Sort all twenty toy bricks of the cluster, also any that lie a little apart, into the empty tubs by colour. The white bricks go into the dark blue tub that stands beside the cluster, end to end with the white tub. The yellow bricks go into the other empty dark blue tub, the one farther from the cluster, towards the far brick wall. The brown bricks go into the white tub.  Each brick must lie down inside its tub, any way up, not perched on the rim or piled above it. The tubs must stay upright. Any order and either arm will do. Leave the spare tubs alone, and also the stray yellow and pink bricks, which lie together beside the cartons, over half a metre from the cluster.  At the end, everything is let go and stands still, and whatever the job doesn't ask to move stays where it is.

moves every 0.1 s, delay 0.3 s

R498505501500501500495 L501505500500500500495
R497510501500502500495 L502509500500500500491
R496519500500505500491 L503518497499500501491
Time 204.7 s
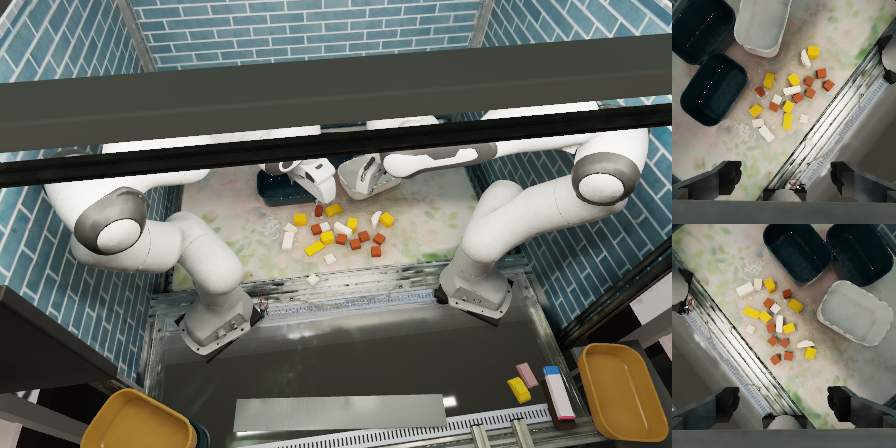C554 R529721449499600500551501586077e629635391 L479722440499600500570501429079e397635361

R495529500500509500491 L504527493498500502491
R497544496500515499495 L505541486497499503491
R499555492499521499496 L507551480496499503493
R502569487499530499491 L508566468494497504495
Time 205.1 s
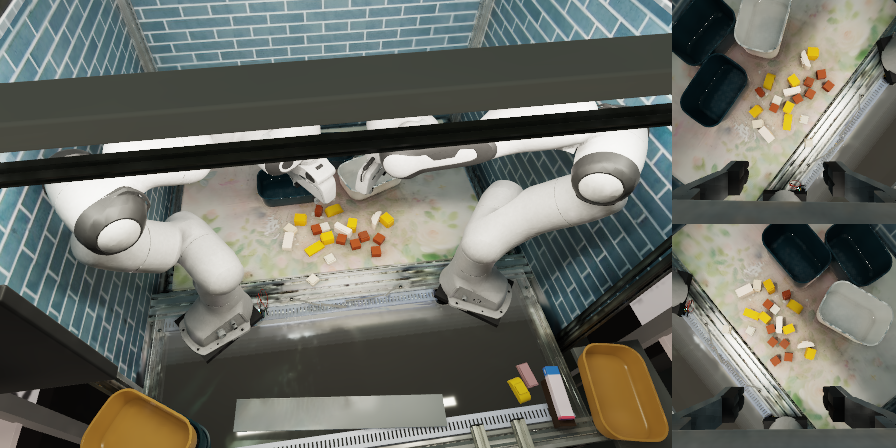C554 R529722449498600500554501584056e628635391 L479723440499600500570501429061e398634362

R506579484499536499500 L508577458493497506500
R508586483499540499506 L507586451492496507500
R509589482498542498500 L506590448492496507500
R509590483498542498500 L505592449491496507500
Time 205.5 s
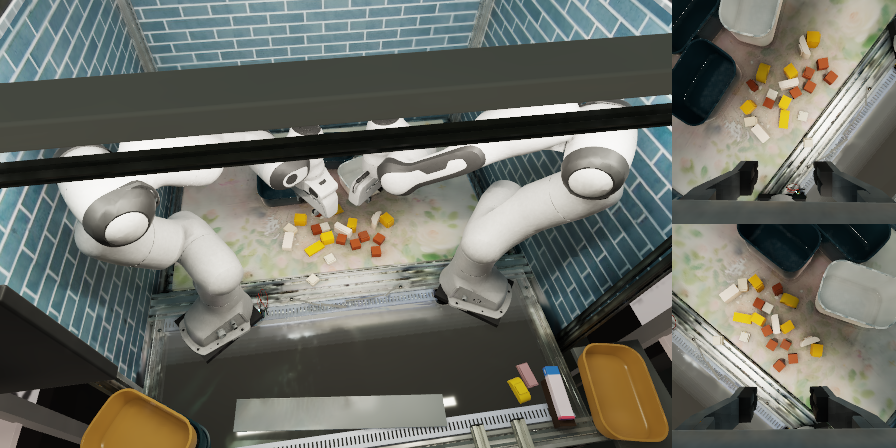C554 R528738446498600501574501567053e620632394 L481738434495600497570501429050e403632367

R508590483497542498500 L504593451491496507500
R506589487497534498500 L503591460492496507500
R504589489496526498500 L502589469494497506500
R505571492496516499500 L498570479495497505500
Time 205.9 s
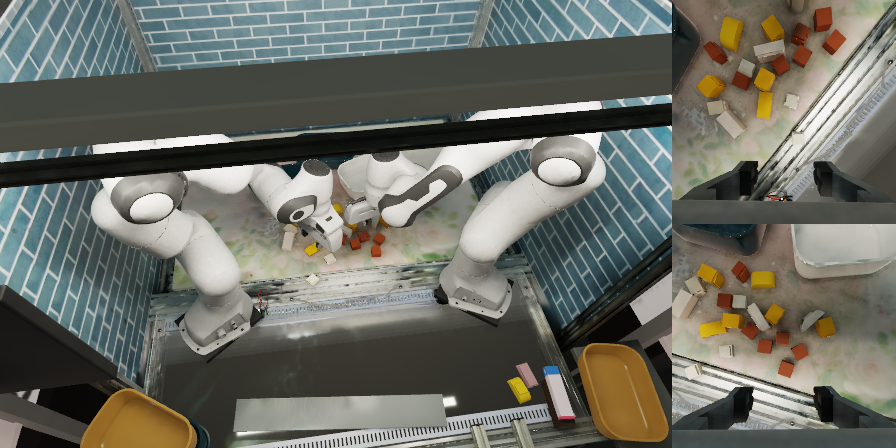C554 R531762441498600503595501531053e602630403 L482762419491599491571500430050e419630379

R507556493496510499500e431526555 L495552485496497504500
R505536497497505499500 L498530492497497503500
R500520498 L502514496
R496508498 L504504498
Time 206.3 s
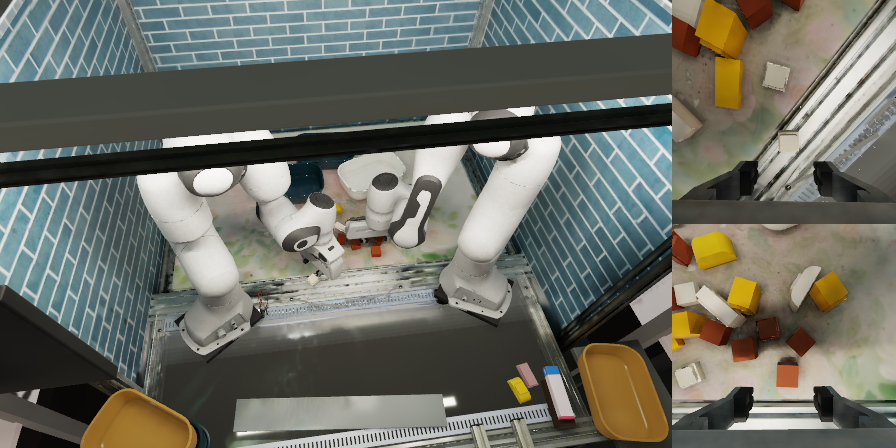C554 R534782438499600501599501510053e581632418 L481784412486598486572501430050e439632393

R495503498 L504501499
R497502499 L502501498
R499502499 L501501497
R499502499 L500501497
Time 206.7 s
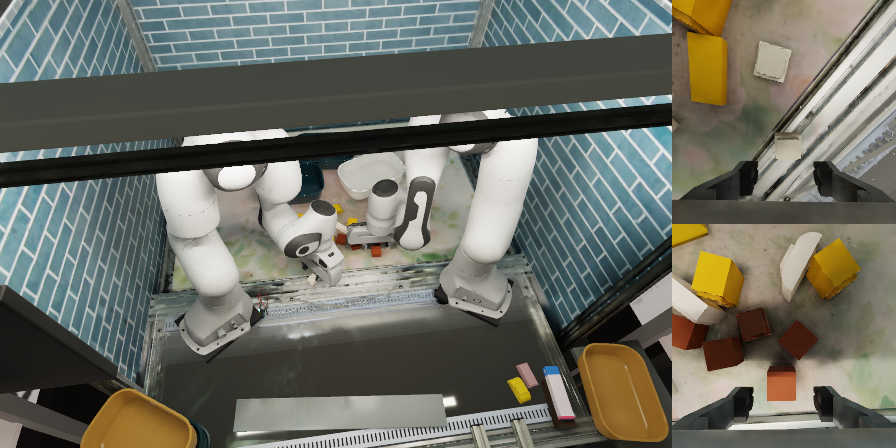C554 R534787437500600500600500508053e573635424 L481787411485598485572500431050e446634397

R499502499 L500501497
R499502499 L500501498
R500503499
R500503500
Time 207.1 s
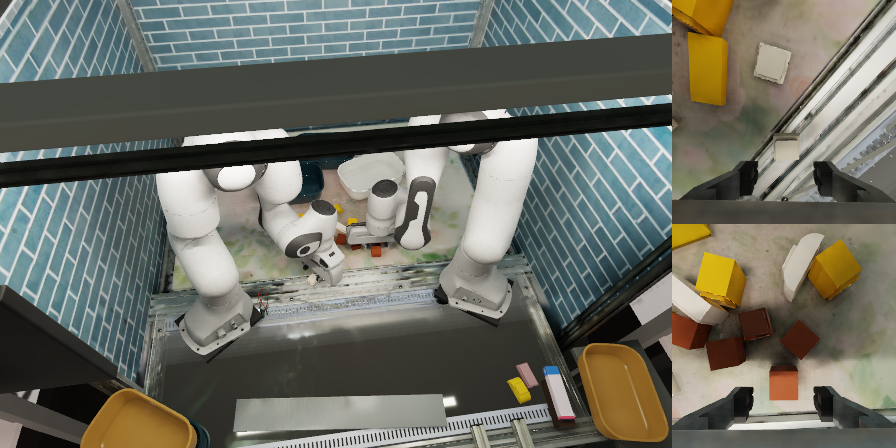C554 R534787437500600500600500509053e573635424 L481787411486598485573500432050e446634397

R500502500
hold
hold
hold
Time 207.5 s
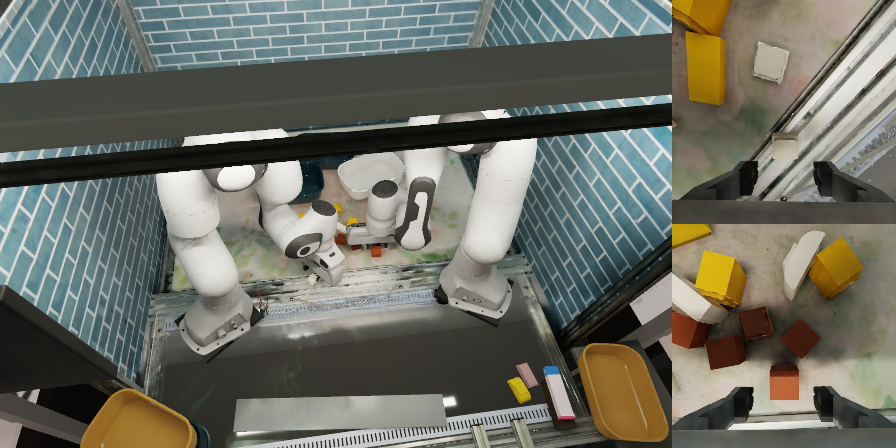C554 R534787437500600500600500509053e572636424 L481787411486598485573500432050e446634397

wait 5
R499504500 L502506501
R498509500 L503511502500499500500
R499514500 L503517502
R499519500 L503521502
R500520500 L502522501
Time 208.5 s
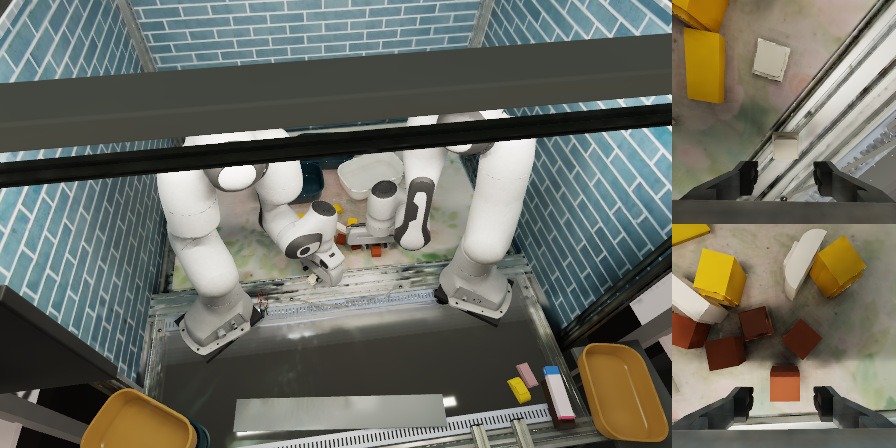C554 R533788437499600500600501509053e570637424 L481788410485598485573500432050e448635398

R501520500 L501521501
R501516501 L501516502
R501512501 L501511502
R500507501 L501506503
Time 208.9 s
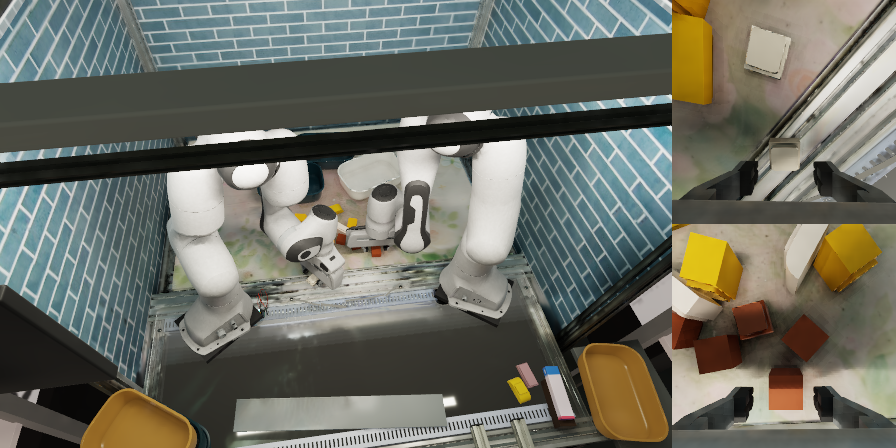C554 R534792437499600500600501509053e565639425 L481793410485598484574501432050e452638401

R500503502 L501502504
R500501502501500500495 L502500504501500498495
R500500502501500500495 L502499504501500498495
R500500502501500500491 L501499504501500498495
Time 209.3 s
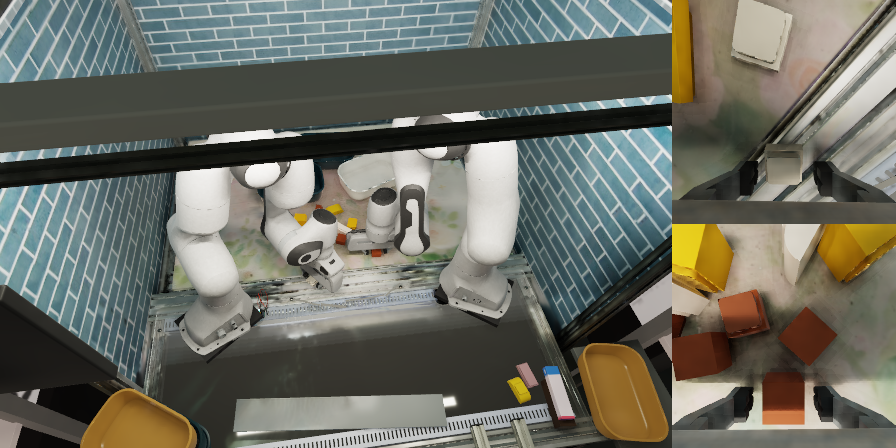C554 R534795436500600499600500509053e561642426 L481796409484597484574501433050e456640404

R500500501500500500491 L501500504501500499496
R500500501500500500493 L500500503501500499495
L500500502
L499500502500500500505
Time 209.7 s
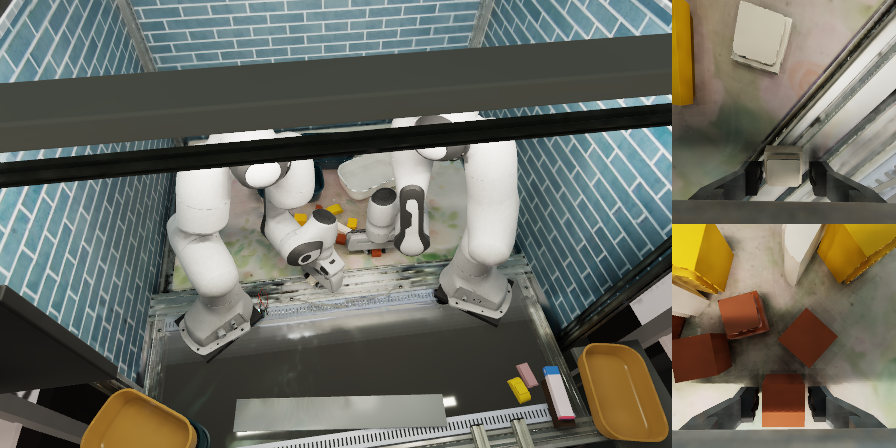C554 R534795437500600500600500509033e560642426 L481796410485598484574501433040e456640404

L498500501
L498500501
L498500501
R503494499500500500495 L497499501500500500495
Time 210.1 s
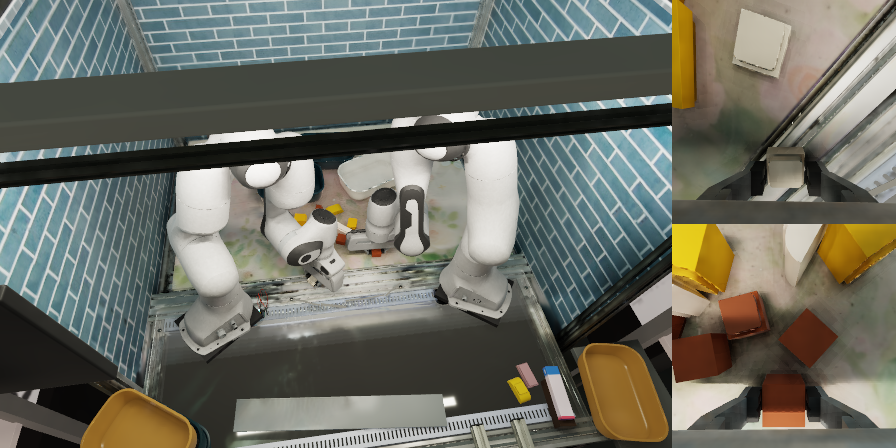C554 R534795437500600500600500509035e560642426 L481796410486598485574500433034e456640404

R507489497500500500495 L497498500500501500495
R508478497500500500491 L495493499500501500495
R510469496500500500491 L492487497500501500491
R507452500500500500495 L491477498500500500495
R504439504500500500495 L489466498500500500495
R505435523501496500495e588462446 L488453507501498499495
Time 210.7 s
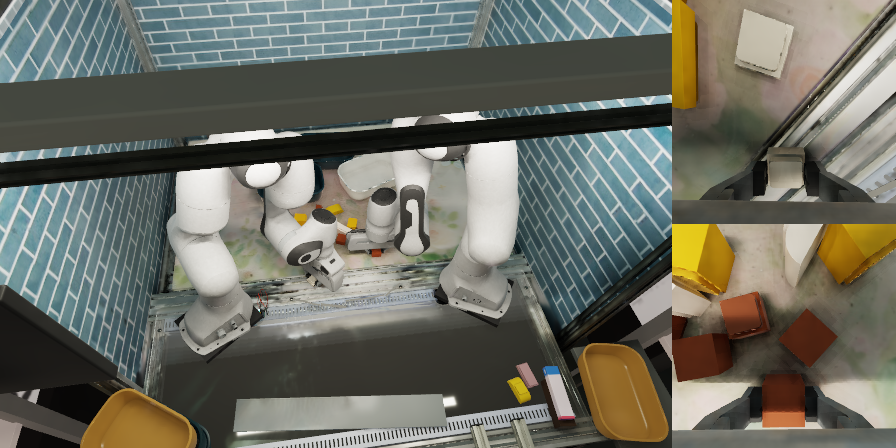C554 R534794436500600500600500509030e564640425 L481796410486598485574501433031e455640403

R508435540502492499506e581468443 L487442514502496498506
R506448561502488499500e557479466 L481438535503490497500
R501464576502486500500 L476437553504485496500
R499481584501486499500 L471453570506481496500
